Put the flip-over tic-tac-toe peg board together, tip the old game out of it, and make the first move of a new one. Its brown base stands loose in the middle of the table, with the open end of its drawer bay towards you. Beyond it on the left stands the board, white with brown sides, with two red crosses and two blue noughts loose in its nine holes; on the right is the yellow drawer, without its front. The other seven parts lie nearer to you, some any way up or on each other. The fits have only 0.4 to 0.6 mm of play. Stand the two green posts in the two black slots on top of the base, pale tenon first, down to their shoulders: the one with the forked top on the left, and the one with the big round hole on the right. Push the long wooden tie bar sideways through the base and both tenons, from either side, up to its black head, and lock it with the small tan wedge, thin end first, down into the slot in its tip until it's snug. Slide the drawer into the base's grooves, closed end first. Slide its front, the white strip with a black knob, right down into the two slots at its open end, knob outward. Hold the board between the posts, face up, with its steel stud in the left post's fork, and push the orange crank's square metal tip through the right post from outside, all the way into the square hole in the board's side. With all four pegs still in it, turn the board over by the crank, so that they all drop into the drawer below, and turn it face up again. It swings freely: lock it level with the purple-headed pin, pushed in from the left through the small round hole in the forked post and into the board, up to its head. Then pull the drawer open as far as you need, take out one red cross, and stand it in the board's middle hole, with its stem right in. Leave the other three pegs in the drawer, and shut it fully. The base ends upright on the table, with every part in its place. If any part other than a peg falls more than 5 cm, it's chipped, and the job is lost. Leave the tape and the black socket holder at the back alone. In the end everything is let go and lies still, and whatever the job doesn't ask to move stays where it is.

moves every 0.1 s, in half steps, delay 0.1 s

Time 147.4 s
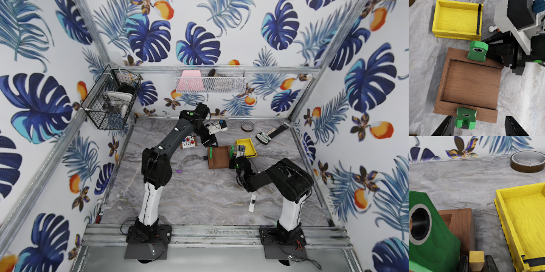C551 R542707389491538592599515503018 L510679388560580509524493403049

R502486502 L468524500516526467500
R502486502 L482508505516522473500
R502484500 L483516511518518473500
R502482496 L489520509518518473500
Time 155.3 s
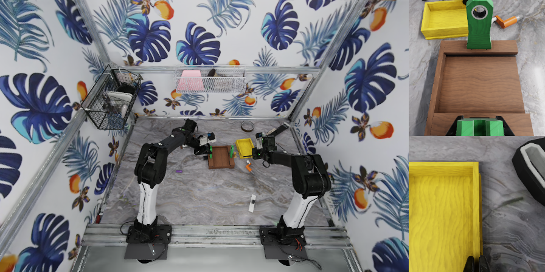C551 R575715401491577564599502512006 L506702390577563505507499400030

R500502498500500500494 L500498500502500500488
R500502498500500500494 L500498500502500500488
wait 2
R503492492
R505482484
R508460464
R509438446
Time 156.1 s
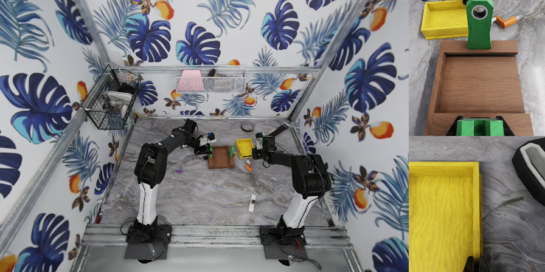C551 R575715401491577564599502512006 L506702390577563505507499400030

R509440456
R507428456
R505432448
R504438434500500500494
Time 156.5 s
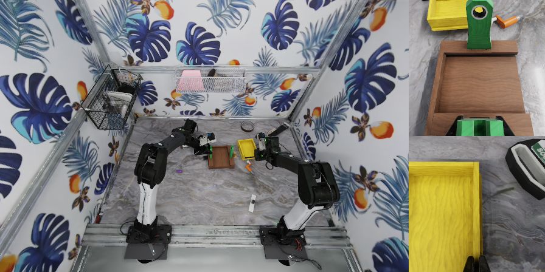C551 R576708394491577564599502512006 L506702390577563505507499400030

R501432428500502500494
R495434426
R493440417498504500494
R490458437
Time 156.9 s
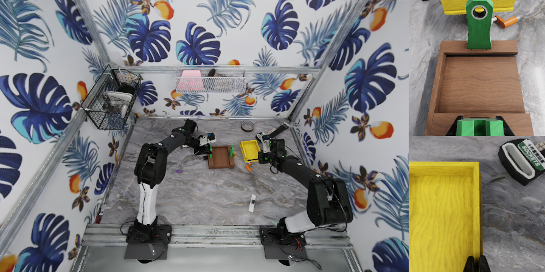C551 R576699384492576565599502510006 L506702390577563505507499400030

R486466433498504502494
R485470427496506502494
R480466411496506502494
R486464435
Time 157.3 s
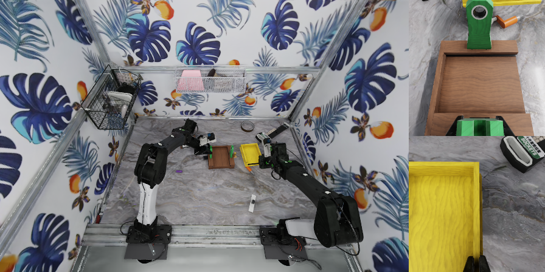C551 R574694374493577564600502509006 L506702390577563505507500400030

R484470433500506500494
R481482427498508500494
R474484410496508500494
R486480433498508500494
